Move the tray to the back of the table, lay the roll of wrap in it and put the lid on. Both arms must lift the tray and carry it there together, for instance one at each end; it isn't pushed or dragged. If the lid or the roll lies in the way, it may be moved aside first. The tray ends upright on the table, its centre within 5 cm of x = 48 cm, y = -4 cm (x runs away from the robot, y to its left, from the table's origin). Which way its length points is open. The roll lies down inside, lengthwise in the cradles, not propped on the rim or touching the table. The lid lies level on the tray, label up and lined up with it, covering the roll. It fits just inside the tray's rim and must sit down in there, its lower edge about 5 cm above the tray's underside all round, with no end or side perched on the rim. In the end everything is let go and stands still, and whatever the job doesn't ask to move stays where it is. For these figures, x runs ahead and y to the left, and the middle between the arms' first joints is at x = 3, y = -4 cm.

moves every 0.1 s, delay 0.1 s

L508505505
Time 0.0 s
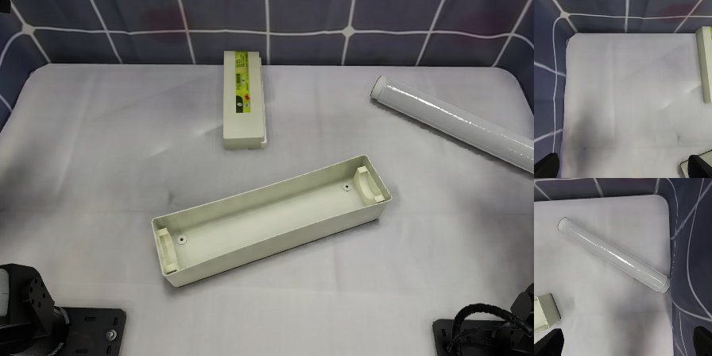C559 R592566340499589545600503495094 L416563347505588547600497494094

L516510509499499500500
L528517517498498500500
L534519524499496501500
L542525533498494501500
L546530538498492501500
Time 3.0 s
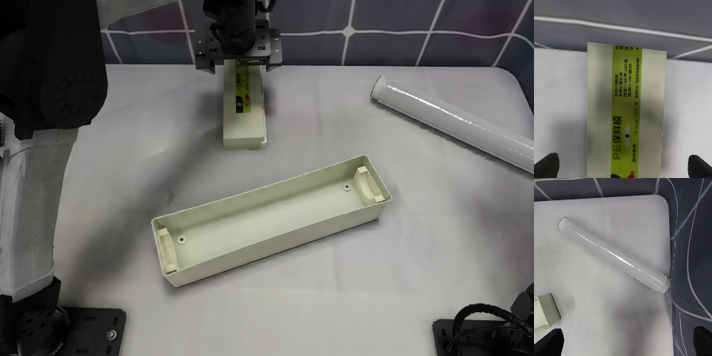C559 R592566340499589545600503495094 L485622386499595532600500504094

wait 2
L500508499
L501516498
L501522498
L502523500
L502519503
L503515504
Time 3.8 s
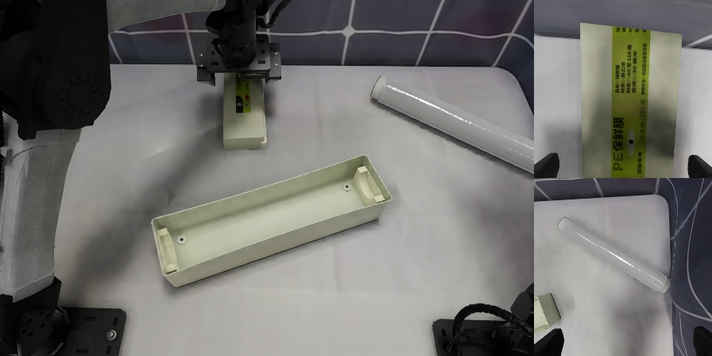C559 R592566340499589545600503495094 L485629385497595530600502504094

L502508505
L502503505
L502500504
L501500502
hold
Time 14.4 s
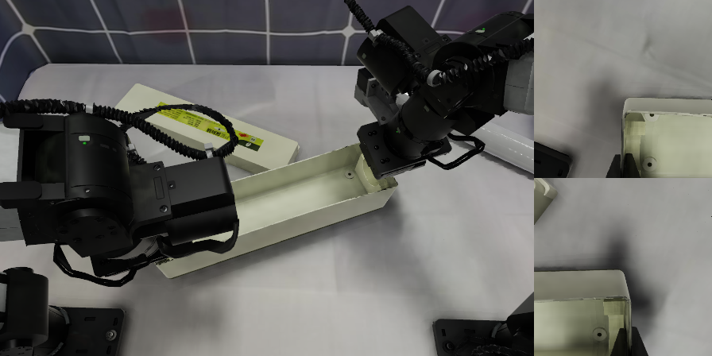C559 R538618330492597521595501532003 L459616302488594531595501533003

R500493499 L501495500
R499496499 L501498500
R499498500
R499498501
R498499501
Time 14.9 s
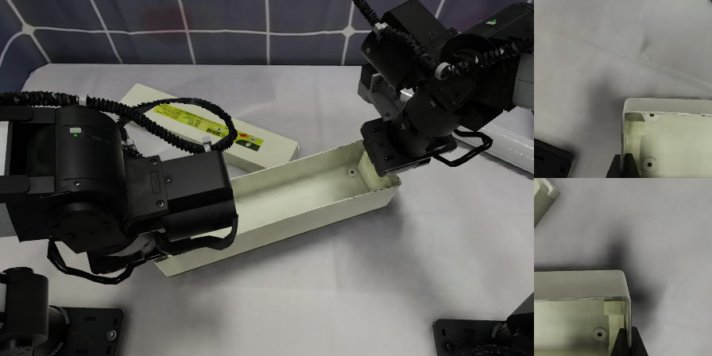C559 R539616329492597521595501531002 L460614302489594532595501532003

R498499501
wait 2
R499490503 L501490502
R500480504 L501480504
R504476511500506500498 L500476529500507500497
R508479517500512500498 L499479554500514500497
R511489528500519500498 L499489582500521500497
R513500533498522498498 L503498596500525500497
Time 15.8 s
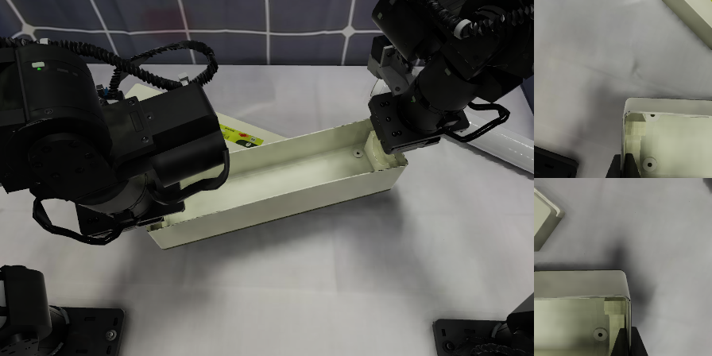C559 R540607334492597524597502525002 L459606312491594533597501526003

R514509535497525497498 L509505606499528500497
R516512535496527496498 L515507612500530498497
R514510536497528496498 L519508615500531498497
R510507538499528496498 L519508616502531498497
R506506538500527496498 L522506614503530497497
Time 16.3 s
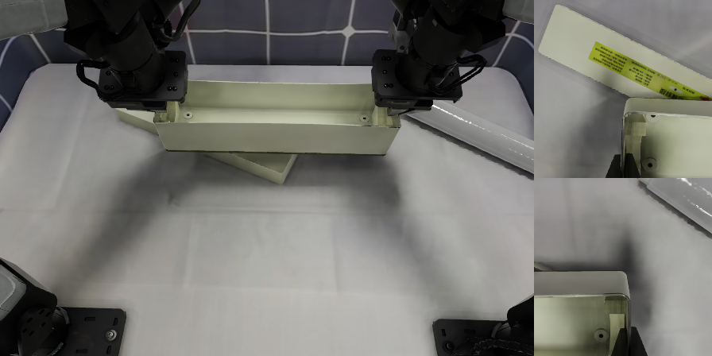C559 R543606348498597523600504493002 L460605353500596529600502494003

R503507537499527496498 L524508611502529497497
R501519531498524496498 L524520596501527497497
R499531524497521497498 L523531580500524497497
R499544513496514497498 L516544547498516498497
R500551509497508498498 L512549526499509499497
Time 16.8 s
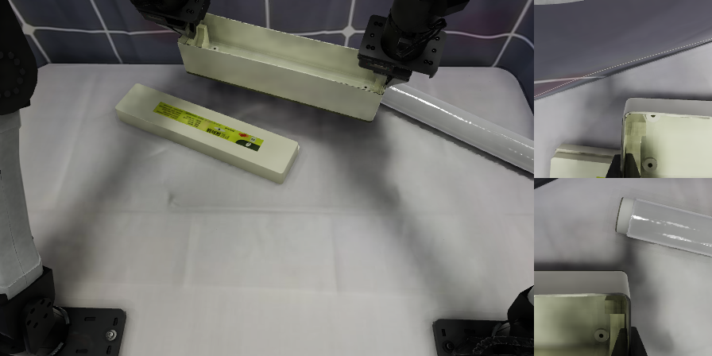C559 R543608362507597524593503462002 L466609393512595529593500463003

R501550506498503498498 L508545513501505499497
R501550505499502498498 L506543509502503499497
R501545504498502498498 L506539508501503499497
R501541504498502498498 L507535508501503499497
R502533503498502498498 L507527507501503499497
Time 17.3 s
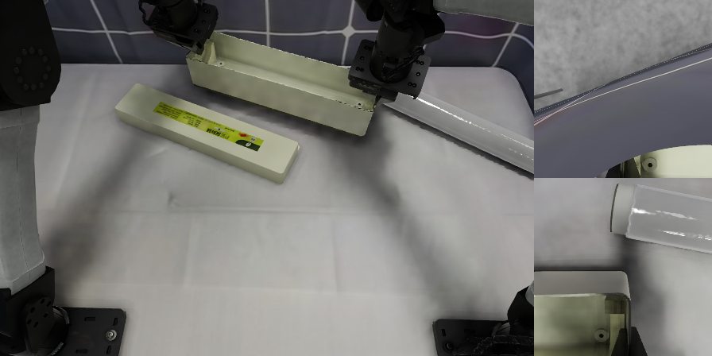C559 R543619363508597522591502459002 L466620396513595527592499460003

R503528501498502498498 L508522505501503499497
R504524500498502498498 L508519504501503499497
R504523500498502498498 L508518504501503499497
R504523500498502498498 L508518504501503499497
R504522500498502497498 L508518504501503499497
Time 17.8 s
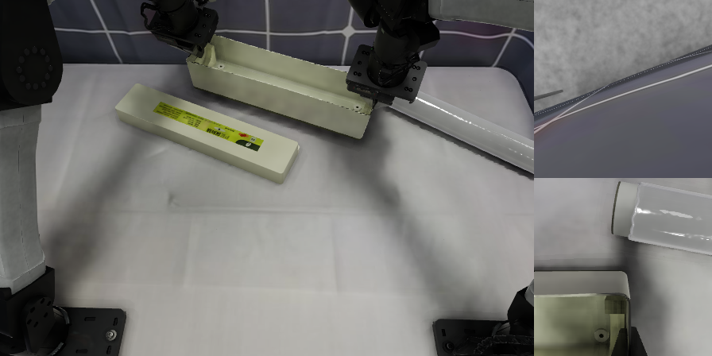C559 R543622363508597523591502459002 L466622396513595528592499460003

R504520499498502498498 L508515503501503499497
R504514499498501498498 L507510503
R504507499 L507503502
R504505498498501498498 L507503501
R504504497498501498498 L506503500
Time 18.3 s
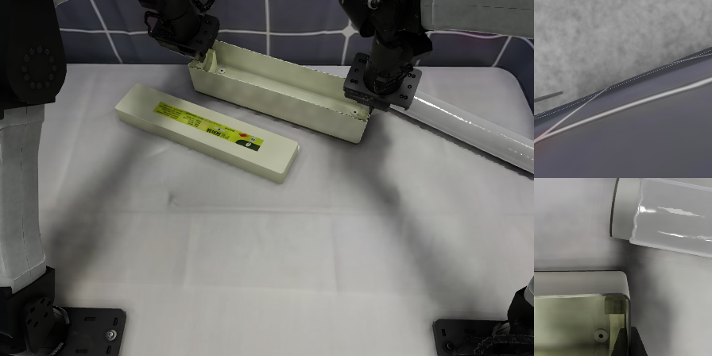C559 R543626364508597523591502459002 L466626397513595528591500459003

R504504496498501498498 L506503500
R504504496497501498498 L506503499
R504504496497501498498 L506503499
R503503496497500498498 L506503499
R503502497 L506503499
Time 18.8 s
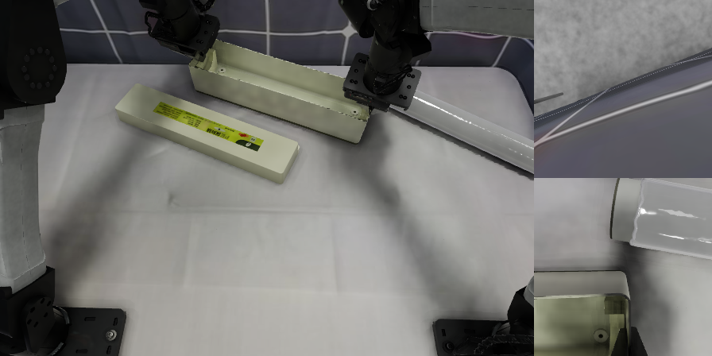C559 R543626364509597523591502458002 L466626398513595529591500459003

R503502497 L506503499
R503501497 L506503498
R503501497498500499532 L506503499499501499531
R502501497498500499532 L506503498499501499531
R502499497499500500521 L503503498499500499522
R501494499 L495501499498497499500
R500493500 L492500500498496499500
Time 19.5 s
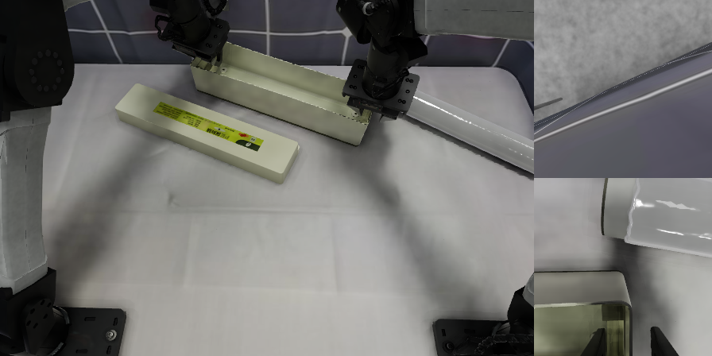C559 R543629363510597520591499458033 L471627397514595529589501454033

R499493500 L492499500498496499500
R499493500 L493499500498497499500
R499482500 L495489499498497499500
R499472501 L498478498
R504455502 L499459498
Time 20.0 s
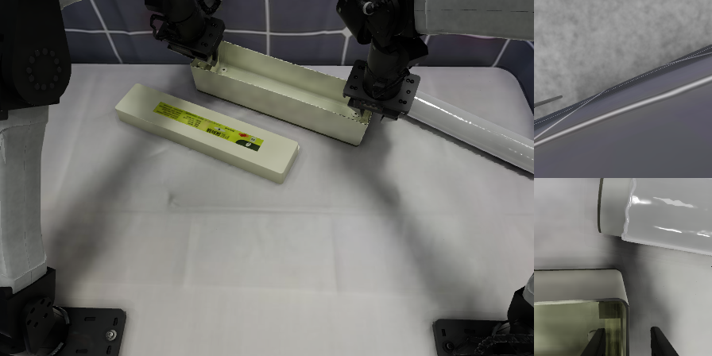C559 R544628362511598519591498458033 L469626397514595528590500456033

R508442504503500502500 L499444499
R517447503505485502500 L483444494501503499500
R526460500506471502500 L468450488500507499500
R535478498507458502500 L453467481500510500500
R536492498507451504500 L449468480503513499500
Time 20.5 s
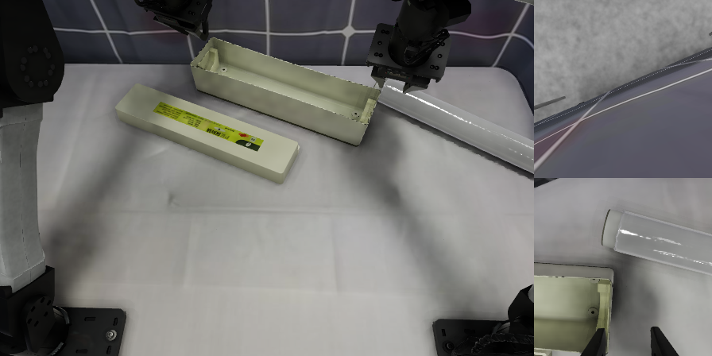C559 R551611363508596525595500470033 L463613399516595528590498456033

R533497505509445506540 L458469482506515498500
R529496512513442507540 L469470488509516497500
R525493515515440508522 L481473493509515497500
R523492514517439509500 L487476495509513497500
R519492513517441509500 L495475499509510498500
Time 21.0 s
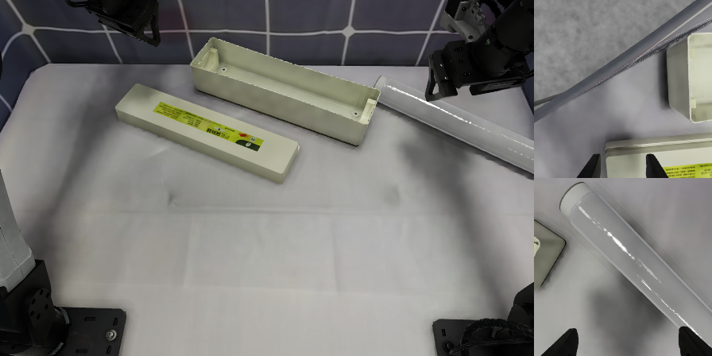C559 R572612360490596526597503524073 L445611393520595524585495447033

R516495511516444509500 L501474500509507498500
R508500510515449509500 L504473501509506499500
R503505510512453509500 L505473501509504499500
R499513508509466508500 L504474500508504499500
R498518507508478508500 L504474500508503499500
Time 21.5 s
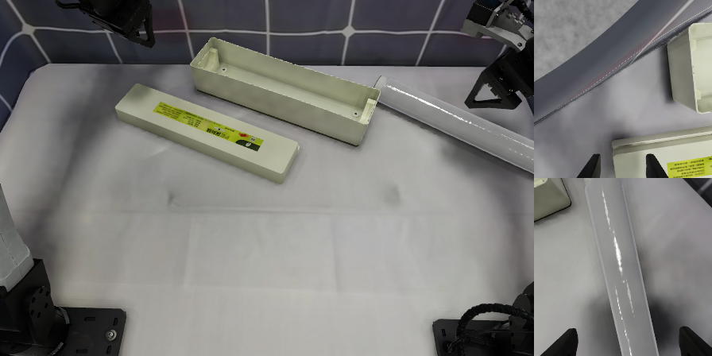C559 R583613362471592526570502572073 L444611393522594524582495443033

R494519506506487508500 L504476501507503499500
R492522505505492507500 L503483501505502499500
R492517507504495507500 L502494501
R492511509505496507500 L502502501
R493505511505497507500 L501503501
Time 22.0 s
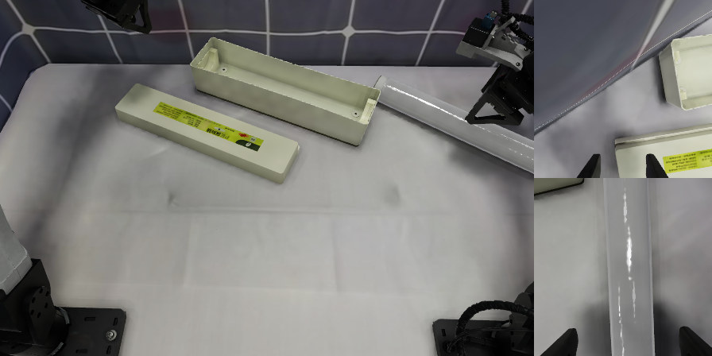C559 R584619361466592522560502580073 L444604393524592530580498440033

R492504510505497507500 L500503501
R492504509504498507500 L500503501
R492504508503498507500 L500503501
R493504506502499507500 L500503501
R495502504502499505500 L500503501
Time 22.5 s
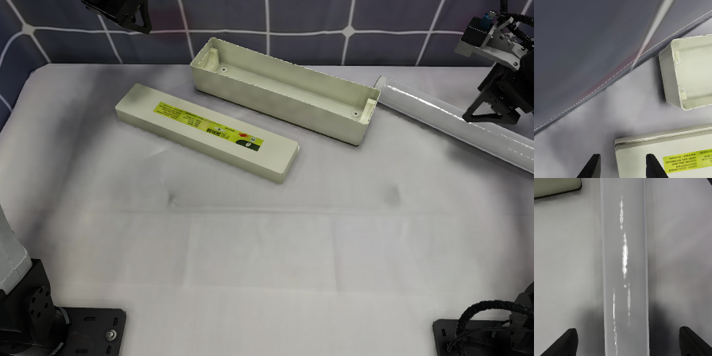C559 R583620363464590524558502581073 L444604393524592530580498440033

R496500502502499504500 L500503501
R498498502 L500503501
R499499501 L500503501
L500503501
L500503501
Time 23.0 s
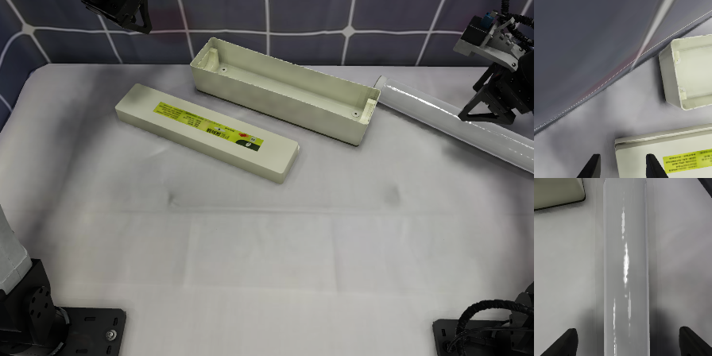C559 R582621363460588526557502582073 L444604393524592530580498440033

L500503501
L500503501
L500503501
L500502501
hold
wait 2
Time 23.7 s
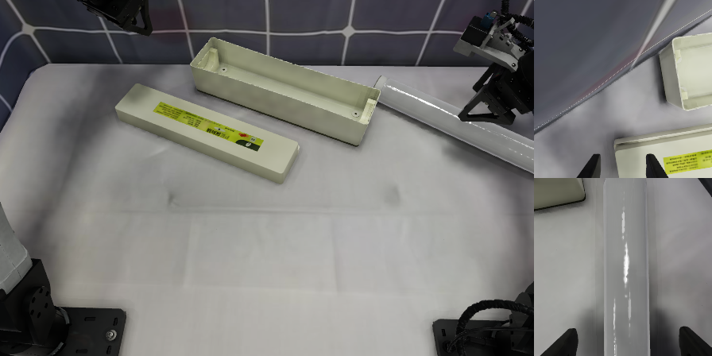C559 R582621363459588526557503582073 L444605393524592529580498440033

hold
R501510500
R501521499
R501531499
R501535499
R501529502
R502523504
R502513504503500498500
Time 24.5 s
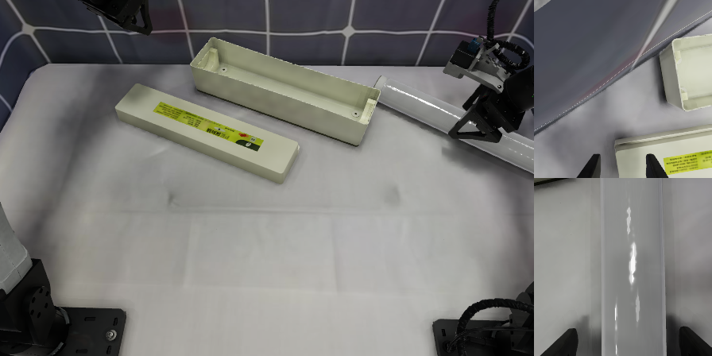C559 R582632362459588523557505582073 L444605393524592530580498440033

R502507503
R501503502
R501502500
R501503499
R500502498
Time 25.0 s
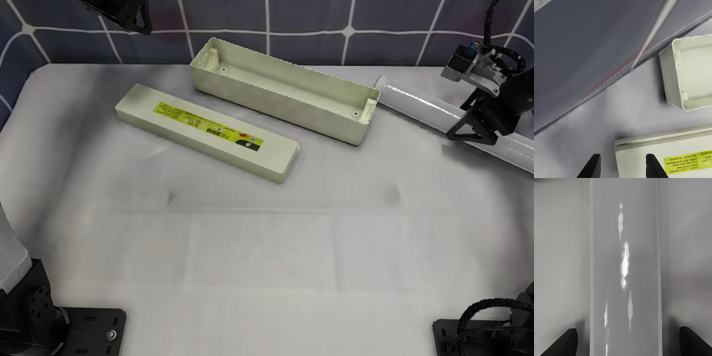C559 R582634363459588526557503582073 L444605393524592530580498440033

R500501499500500499460
R501501499499500499460
R501500500500500499460
R501500500500500499460
R501500500500500499460
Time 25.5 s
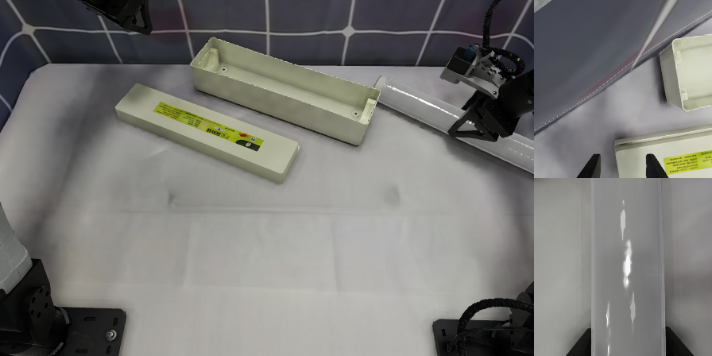C559 R582634363459588525557503582047 L444605393524592530580498440033

R501500500500500499460
R501490500
R501479500
R501462500
R501444501
R489427505
R477417507503499500490
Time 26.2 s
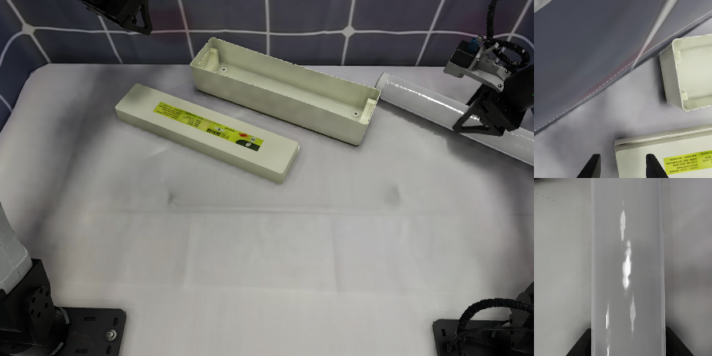C559 R583629363461589524558503582047 L444605393524592530580498440033

R453434507501497500490
R431456506498496501490
R421476505496497501490
R421483508496499500490
R426485516498501500490
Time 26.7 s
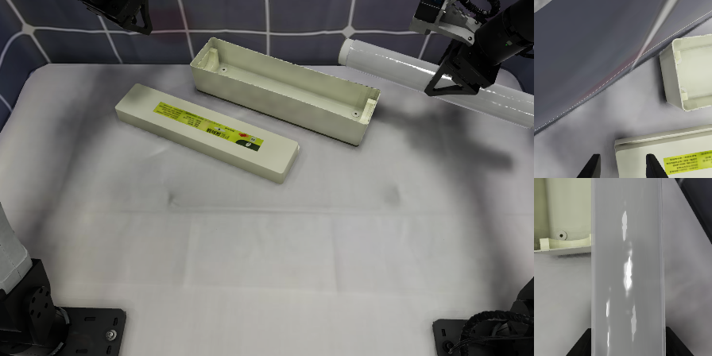C559 R561613368461590521549500587047 L444605393524592530580498440033

R428489520498502500490
R429492521498502499490
R430491521499502499490
R435489519499502499490
R440489516499502500490
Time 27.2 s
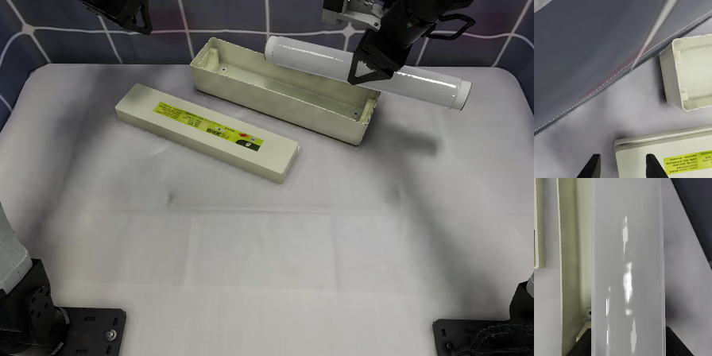C559 R531612375462591516543501590047 L444605393524592530580498440033

R448490513499502500490
R454491511498503500490
R461493508498502499490
R465494507
R475498503
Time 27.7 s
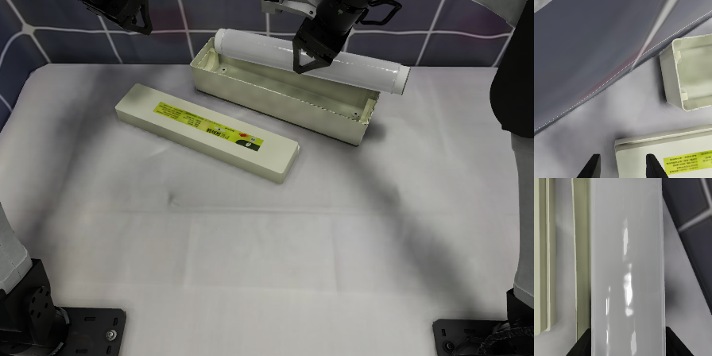C559 R511612381463592515540501592047 L444605393524592530580498440033

R482501501498502500490
R490499500
R494495502
R495490502
R495488502
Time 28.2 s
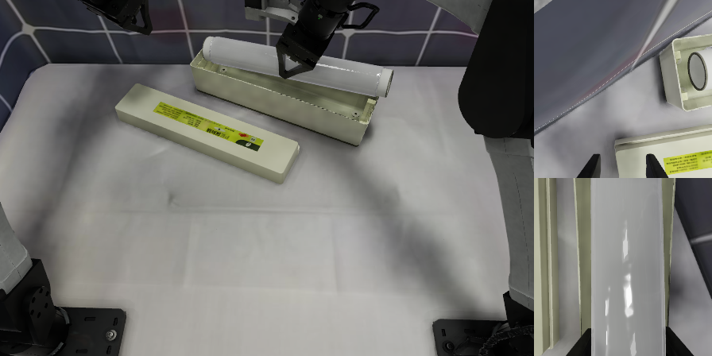C559 R506616381465593512540503591047 L444605393524592530580498440033

R494488502
R494489502
R495491502
R496495500
R498499499
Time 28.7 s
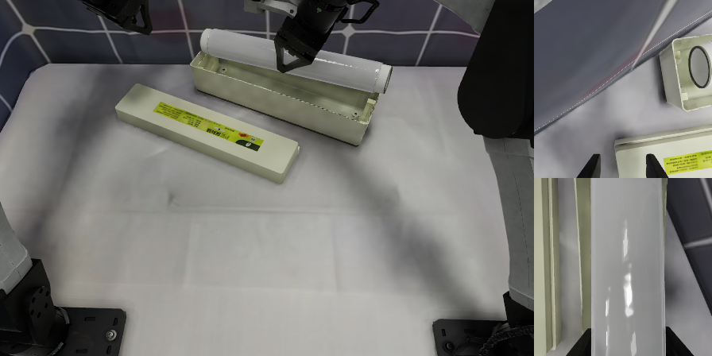C559 R505613382464592514542502591047 L444605393524592530580498440033

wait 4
R499506500
R498511499
R498516499501500501490
R497520498
R497513501502500502490
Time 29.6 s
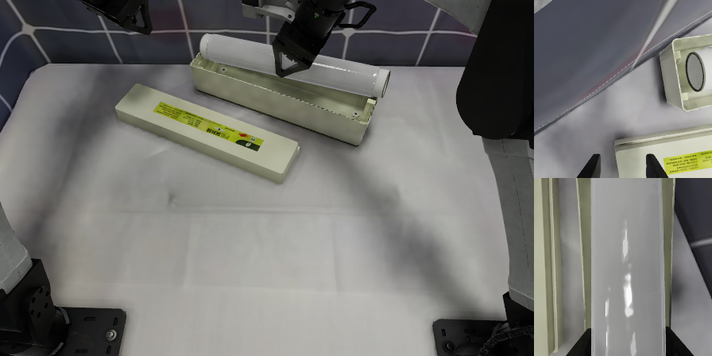C559 R505617380465593512542504591047 L444605393524592530580498440033

R495499505505500504490
R492492509506500504490
R492493507505500504490
R491493506504500503490
R490493507504499503490
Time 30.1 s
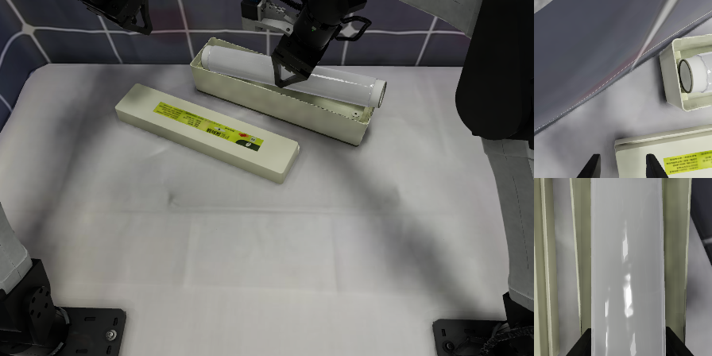C559 R504620380465593512542505591047 L444605393524592530580498440033

R491493508504500503490
R492495508504500503490
R495497506503500503490
R495498506503500503490
R495502506504500504490
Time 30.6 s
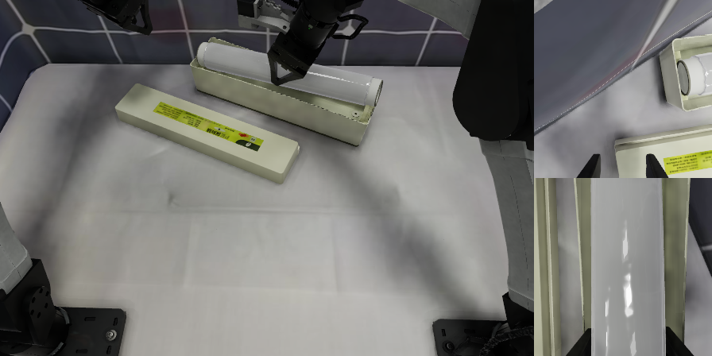C559 R503619381464592513542504591047 L444605393524592530580498440033

R494506506504500506490
R495510504504500507490
R496508502504499508490
R495497504505499508490
R498491502504500506490
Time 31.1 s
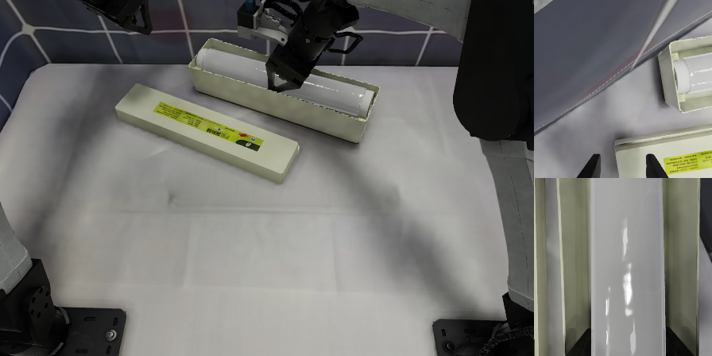C559 R501625382460591515542503591047 L444605393524592530580498440033

R500488500503500504490
R501488499502500503490
R502487499502500503490
R502487499502500503490
R501488499502500503490
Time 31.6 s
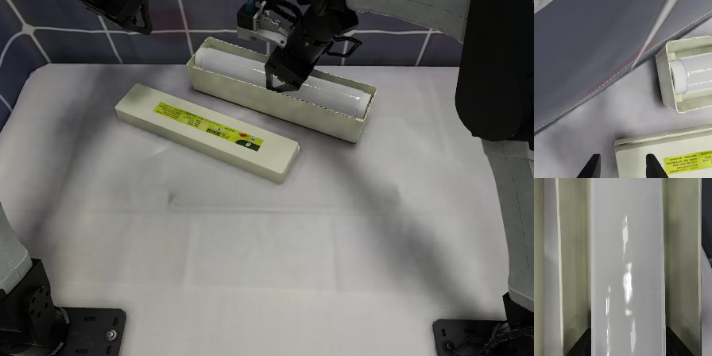C559 R501626382459590516542503591047 L444605393524592530580498440033

R500489499
R499489501
R498491501
R498493502
R499496502
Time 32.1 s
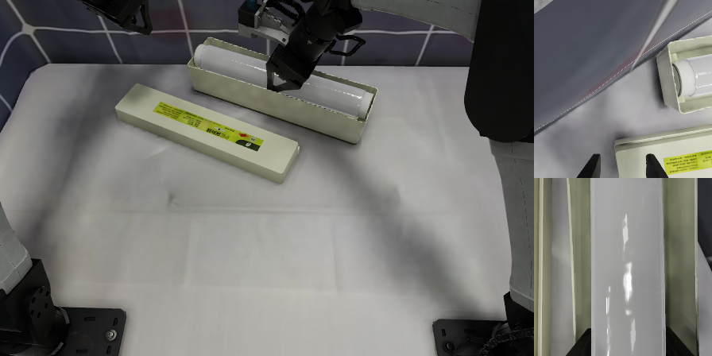C559 R501624381458589517542503591047 L444605393524592530580498440033

R499499502
R500500502
R500500502
R500499502
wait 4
R501504501
R501508502
R502512502500499500490
R503514501
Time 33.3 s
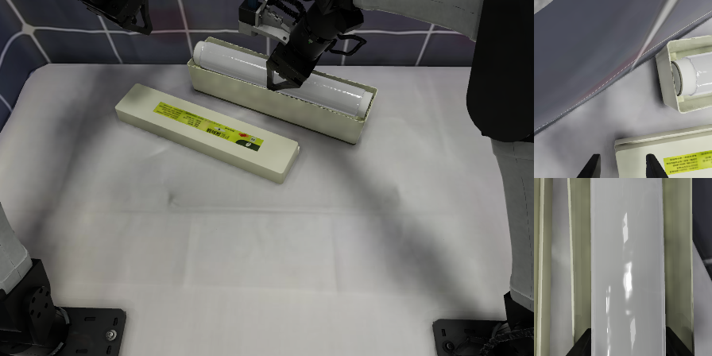C559 R501624382456588518542502591047 L444605393524592530580498440033

R503516500
R502517498
R501514498
R501512498
R501510498
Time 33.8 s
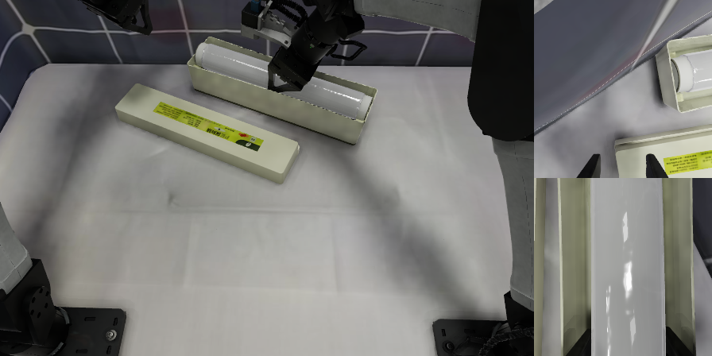C559 R501626383455588518542502591047 L444605393524592530580498440033

R502511497
R502511497498498498514
R502511497498498498506
R502509498498499498505
R502510498
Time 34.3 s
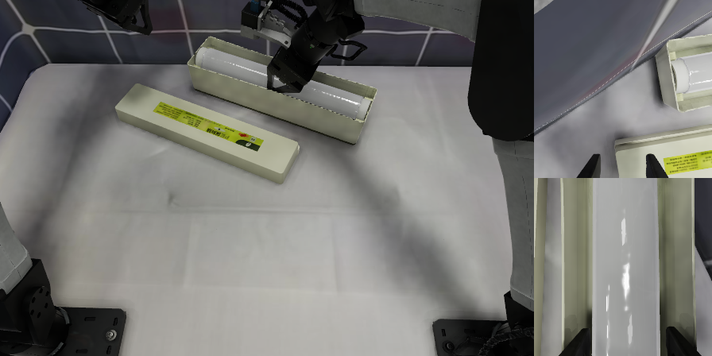C559 R501626383455587518541502591054 L444605393524592530580498440033

R502510498
R502509498
R502509498
R502498498
R502486498
R497467494
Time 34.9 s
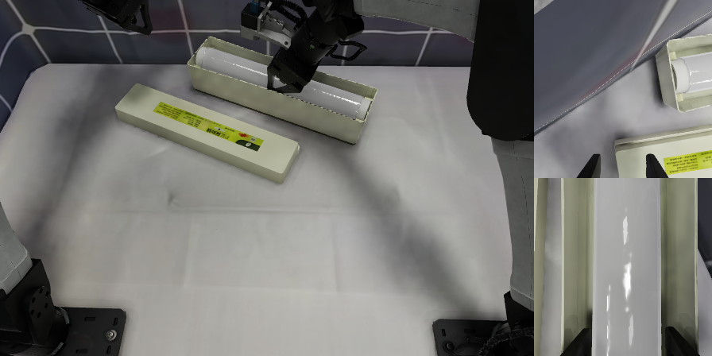C559 R501626383455587518540502592053 L444605393524592530580498440033

R493453489
R477459470498501498500
R463469452497502497500
R453482439497503496500
R452483439498504497500
